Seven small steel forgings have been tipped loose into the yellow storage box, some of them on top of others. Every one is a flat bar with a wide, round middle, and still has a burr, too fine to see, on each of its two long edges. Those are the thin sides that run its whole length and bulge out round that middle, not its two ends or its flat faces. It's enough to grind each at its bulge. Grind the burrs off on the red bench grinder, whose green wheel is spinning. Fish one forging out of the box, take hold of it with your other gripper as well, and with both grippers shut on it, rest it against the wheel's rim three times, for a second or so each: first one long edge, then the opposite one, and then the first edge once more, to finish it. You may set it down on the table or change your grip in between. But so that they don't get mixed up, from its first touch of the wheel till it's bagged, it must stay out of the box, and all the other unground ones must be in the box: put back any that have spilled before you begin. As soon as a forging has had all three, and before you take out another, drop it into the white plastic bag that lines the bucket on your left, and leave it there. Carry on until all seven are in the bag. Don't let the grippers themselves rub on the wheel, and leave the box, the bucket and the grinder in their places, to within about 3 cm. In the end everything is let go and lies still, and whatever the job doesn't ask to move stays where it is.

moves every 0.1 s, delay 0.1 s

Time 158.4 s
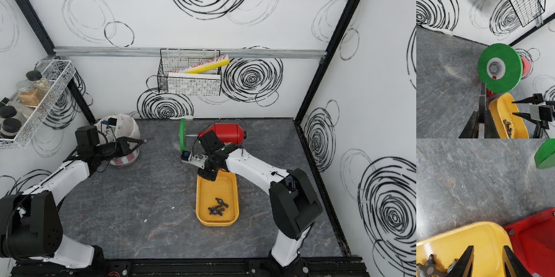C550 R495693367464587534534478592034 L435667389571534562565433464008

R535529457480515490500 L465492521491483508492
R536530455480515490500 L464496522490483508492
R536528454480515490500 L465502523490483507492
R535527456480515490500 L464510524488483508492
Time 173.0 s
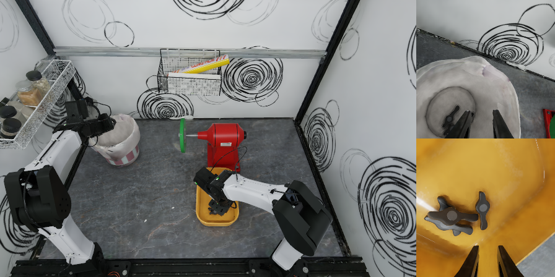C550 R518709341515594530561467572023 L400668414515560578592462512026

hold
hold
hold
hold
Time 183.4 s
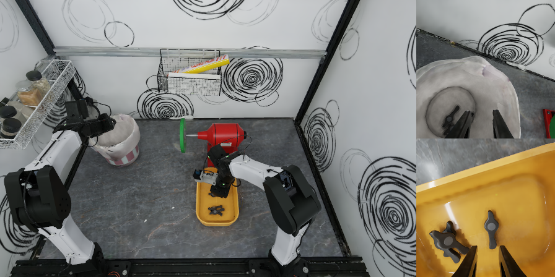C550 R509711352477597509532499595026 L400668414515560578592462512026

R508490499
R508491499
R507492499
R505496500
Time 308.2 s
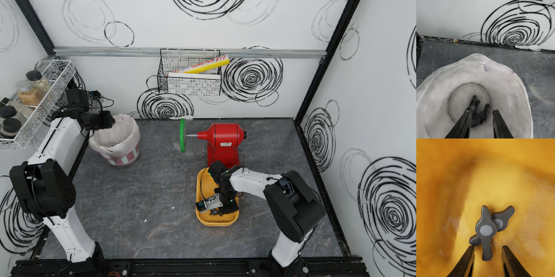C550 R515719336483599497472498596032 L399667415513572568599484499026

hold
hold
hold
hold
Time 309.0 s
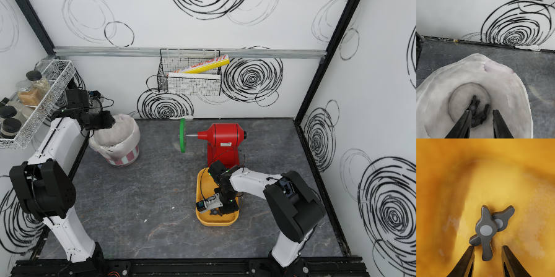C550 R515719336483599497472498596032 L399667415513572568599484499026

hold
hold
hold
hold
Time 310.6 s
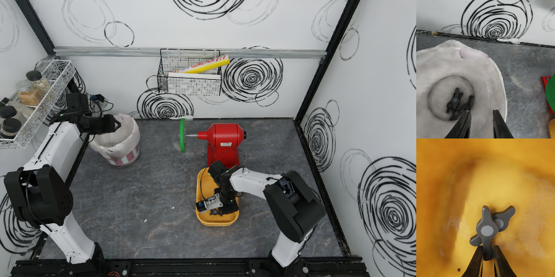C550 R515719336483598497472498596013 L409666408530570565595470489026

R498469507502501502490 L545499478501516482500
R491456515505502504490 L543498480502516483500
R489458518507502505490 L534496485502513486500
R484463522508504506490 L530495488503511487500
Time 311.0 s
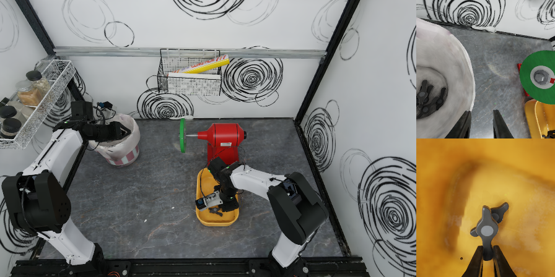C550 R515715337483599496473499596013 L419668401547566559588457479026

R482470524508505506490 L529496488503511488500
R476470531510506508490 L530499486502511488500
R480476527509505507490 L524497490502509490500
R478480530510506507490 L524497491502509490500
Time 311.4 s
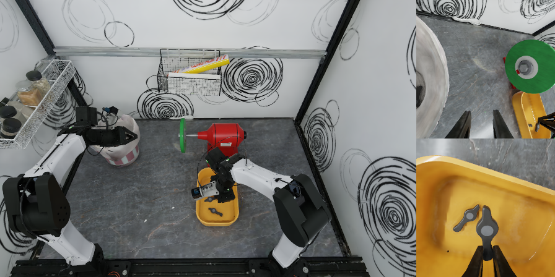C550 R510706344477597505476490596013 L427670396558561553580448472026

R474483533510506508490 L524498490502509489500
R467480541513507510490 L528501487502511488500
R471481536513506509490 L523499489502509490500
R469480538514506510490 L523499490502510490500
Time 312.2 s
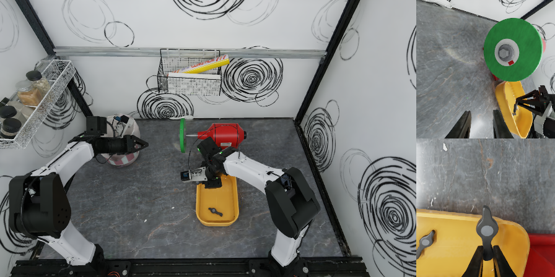C550 R496700360465591522489473596013 L440675389575551542565434462026

R467476544515507513490 L523504492500510489500
R462474550517507514490 L527507490499511488500
R468475542515506512490 L522507492499510490500
R470473543514506512490 L526515492497511488500
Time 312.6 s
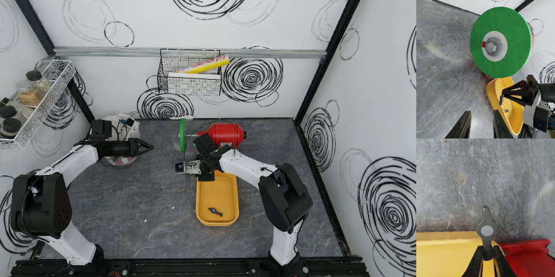C550 R489699369459586531496464593013 L446676387582545536557430457026

R472470545514506512490 L531520491496513486500
R477471542513505510490 L538524491495515485500
R484474534511504508490 L539522492496515486500
R490478524508503505490 L527512496498511489500
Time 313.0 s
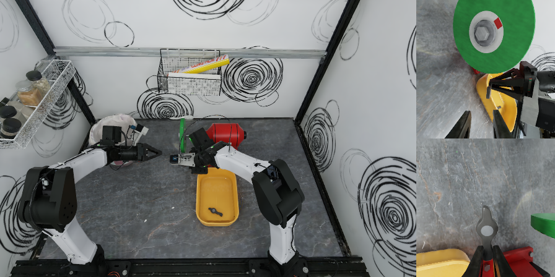C550 R482696377454580538501458591013 L455683384589537525545423455026

R492481519507503504490 L523507499500507492500
R494483518507503504490 L521505501500505493500
R495484515506503504490 L518507501499504495500
R495485515506503503490 L517510501498504496500
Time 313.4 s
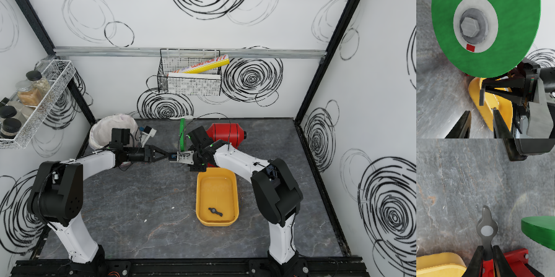C550 R481695379453579539502457590013 L462684384593532520537420453026

R496484515506503503490 L515510501498503497500
R496486515506502503490 L512509501498502498500
R497489511505502503490 L512510501498502498500
R499495507503501501490 L511511501
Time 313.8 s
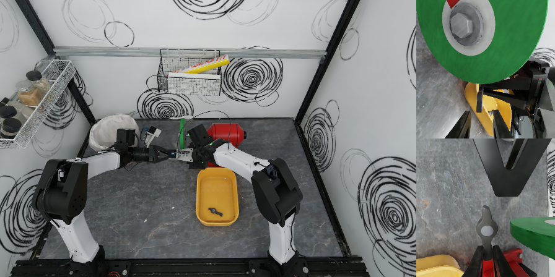C550 R480692382452577542504454589013 L466684384594530519535420452026

R500498503 L511513502
L510513501
L509513502
L508513502
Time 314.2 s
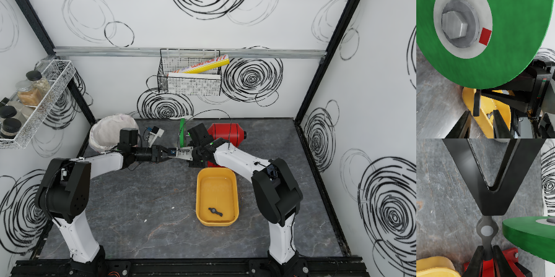C550 R480691383452576544505452588013 L469685384594529518534419452026

L507513502
L505513501
L503512501
L502512501
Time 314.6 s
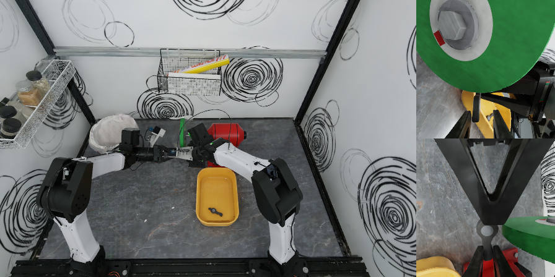C550 R480691383452576544505452588013 L470685385594528518534419452026

L502512501
L502512500
L502510500
L502505499
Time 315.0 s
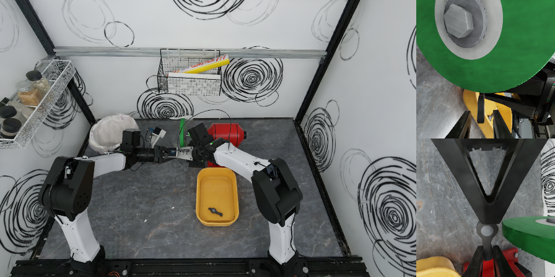C550 R480691383452576544505452588013 L470687385594529518534419453026

hold
hold
hold
hold
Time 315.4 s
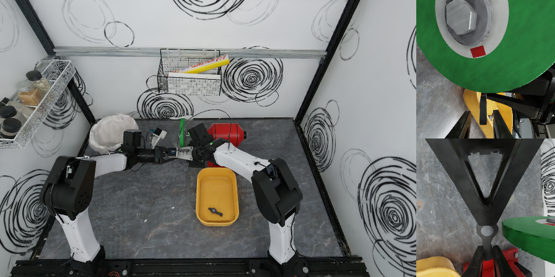C550 R480691383452576544505452588013 L471688385594529517534419453026

hold
hold
hold
hold
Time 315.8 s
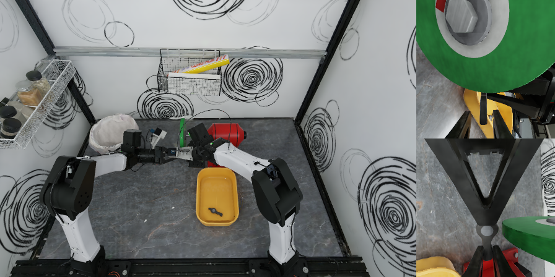C550 R480691383452576544505452588013 L471688385594529517534418453026

hold
hold
hold
hold
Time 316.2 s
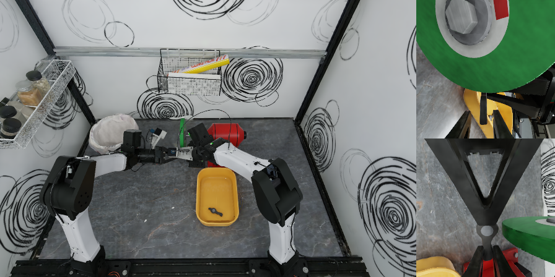C550 R480691383452576544505452588013 L471688385594529517534418453026

hold
hold
hold
hold
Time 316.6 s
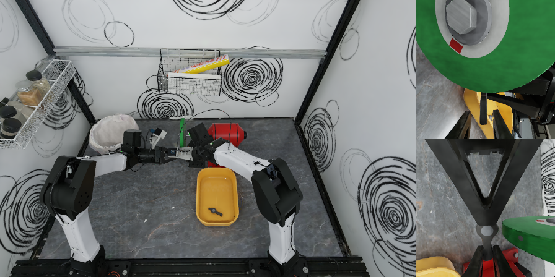C550 R480691383452576544505452588013 L471688385594529517534418453026

hold
hold
hold
hold
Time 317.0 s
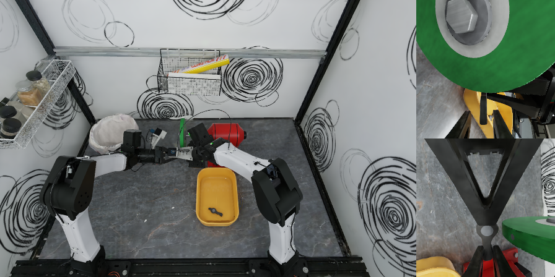C550 R480691383452576544505452588013 L471688385594529517534418453026

hold
hold
hold
hold
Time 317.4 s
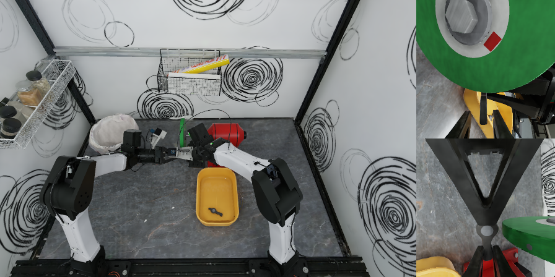C550 R480691383452576544505452588013 L471688385594529517534418453026

hold
hold
L500500500500500500473
L500500500500500500473
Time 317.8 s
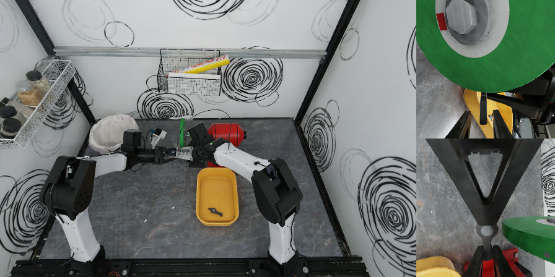C550 R480691383452576544505452588013 L471688385594529517534418453018

L500500500500500500491
L499500501500500501492
L499500501500500501492
L499500501500500500492
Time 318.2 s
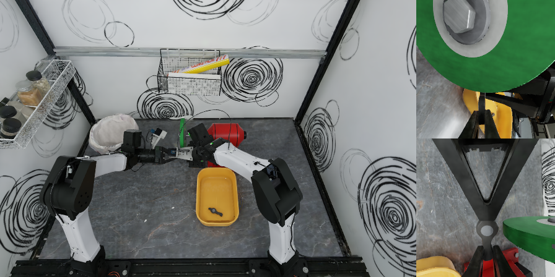C550 R480691383452576544505452588013 L471688385594529517533418453008

R499499501
R499498501 L499500502
R499497504 L500498503
R499497506 L500497505
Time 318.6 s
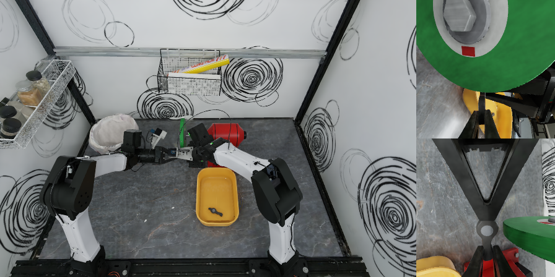C550 R480691383452576544505453588013 L471688384594529517533418453008

R499496507 L500496506
R499496506 L500496505
R499497505 L500497503
R499497504 L500497502
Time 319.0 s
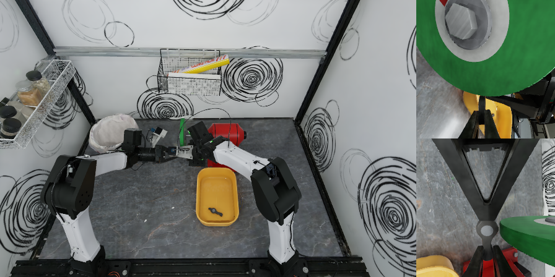C550 R480691384453577543505453588013 L471688386594529517534418453008

R498498504 L500498502
R499498504 L500498502
R499498503 L500498502
R499498503 L500498501
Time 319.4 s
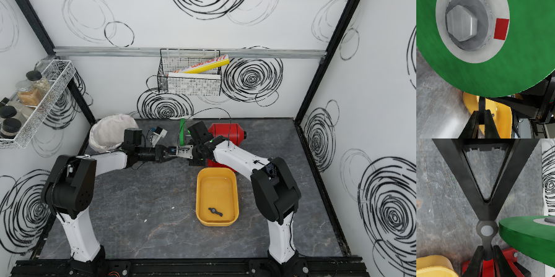C550 R480691384453577543505453588013 L471687386594529517534418454008

R498498502 L500498501
R498498502 L500498500
R499498502 L500498500
R499498502
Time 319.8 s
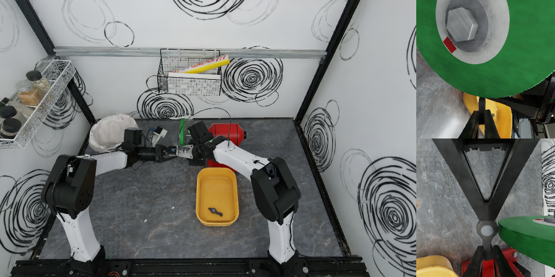C550 R480691384453577543505453588013 L471687386594529517534418453008

R498498502
R499498502
R499498501
R499498501
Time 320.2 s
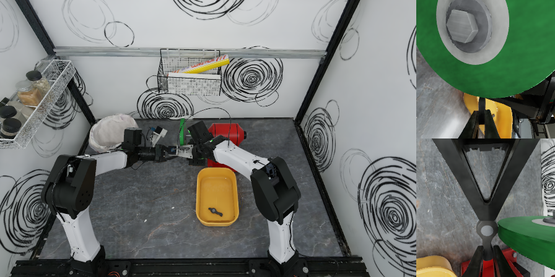C550 R480691385452576544505453588013 L471687386594529517534418453008

hold
hold
hold
hold
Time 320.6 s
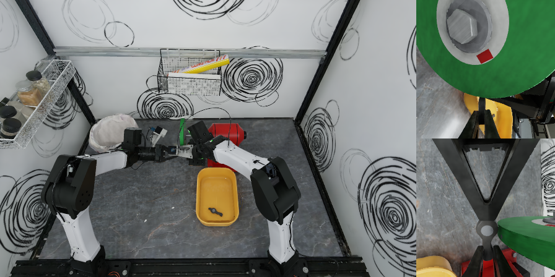C550 R480691385452576544505453588013 L471687386594529517534418453008

hold
hold
hold
hold
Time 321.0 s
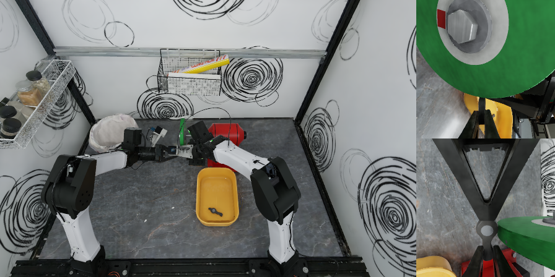C550 R480691385452576544505453588013 L471687386594529517534418453008

hold
hold
hold
L501499500
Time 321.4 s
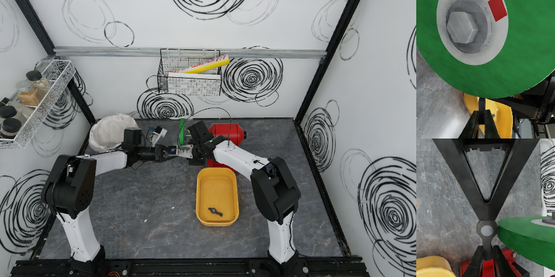C550 R480691385452576544504452588013 L471687386594529517534419453008

R500499501
L501499501
R501499502 L501498502
R501499502 L501498502
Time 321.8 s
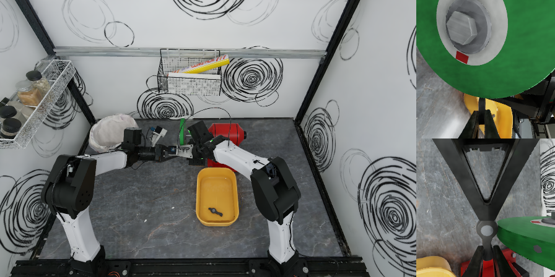C550 R480690385452576544504452588013 L471687386594529517534419453008

R500499502 L501498502
R500499502 L501499502
R501499502 L501499502
R501499502 L500499503
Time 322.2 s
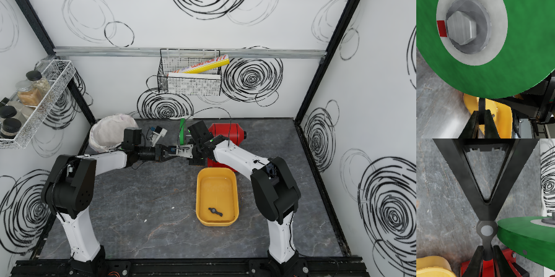C550 R480690385452576543504453588013 L471687386594529517534418453008

R500499502 L500499502
R500499502 L500498502
R500498502 L500498502
R500498502 L500498502
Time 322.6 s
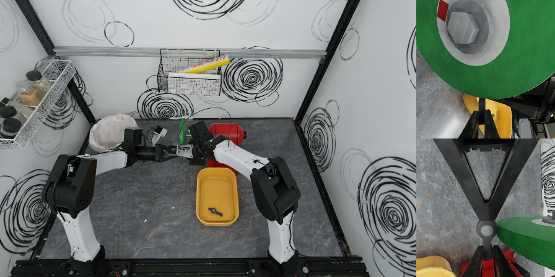C550 R480691385452576543505453588013 L471687387594529516533418453008

R500498501 L500498502
R500498501 L500498502
R500498501 L500498501
R500498501 L500497501
R500498501 L500498501
R500498501 L500498502
R500498501 L500498501
R500498501 L500498501
R500498501 L500498501
R500498501 L500498501
R500498501 L500498501
L500498501
L500498501
L500498501
L500498501
L500498501
L500498501
L500498501
R500499497501501501490 L500499497502500501492
R501500493502501501490 L500500493
R502492483508501501490 L501491482508500501492
R503483473513501502490 L501483472513500501492
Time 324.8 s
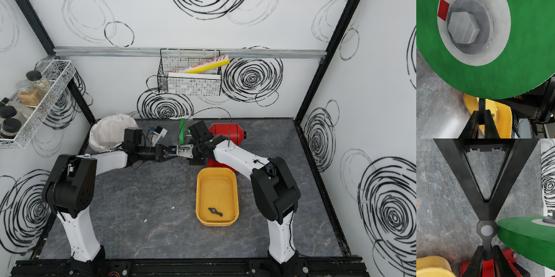C550 R480691385452576544505452588013 L471687386594529517533419453008

R504465474519501502490 L501465470519500502492
R503455480521501501490 L499455476521500502492
R502453495522501500490 L498453491522499502492
R502457505521501500490 L498457501521500502492
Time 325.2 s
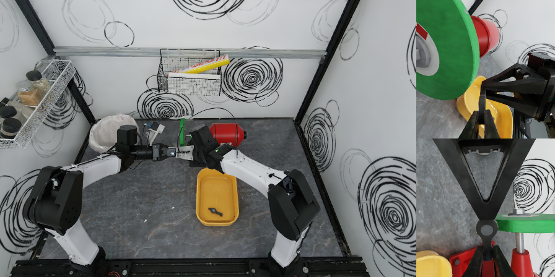C550 R481675381450561561506432573013 L472671381594523523533432434008

R502463519521502500490 L499463516521500503492
R500464528522501500490 L499464526522500503492
R499473534520501499490 L499474532520500503492
R499486536517501499490 L499487535517500503492
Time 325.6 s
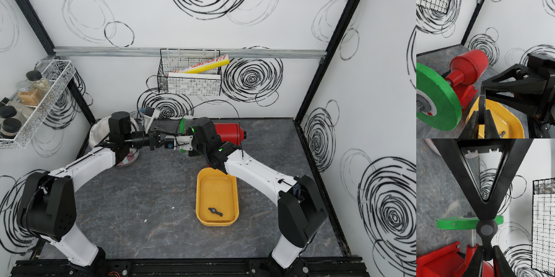C550 R481657388450540577507414550013 L472653388594516529533454417008

R497500535512500499490 L499501533513500503492
R496513534510500499490 L499514532511500503492
R496519531509499498490 L499519530509500503492
R496522527508499498490 L500522527508500503492
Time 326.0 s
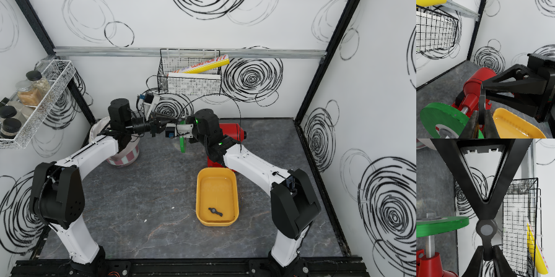C550 R481650400450524583508406532013 L472646399594510532533471410008

R496522522506499498490 L500523522506500503492
R496526515503499498490 L499526515504500502492
R496528510501499498490 L499528510
R496531506 L499530506499500502492
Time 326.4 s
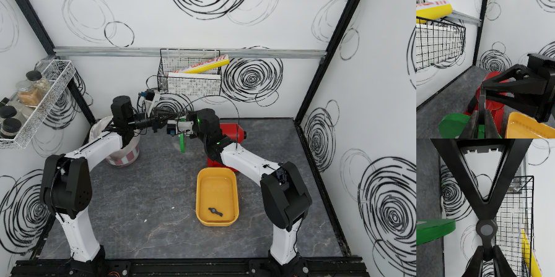C550 R480650407450515585508403521013 L471647406594506533534482408008

R497533504497500498490 L500532505498500503492
R499534503496500498490 L500533504497500503492
R499537501495500498490 L501535502495500503492
R500539499494500498490 L502537501494500503492
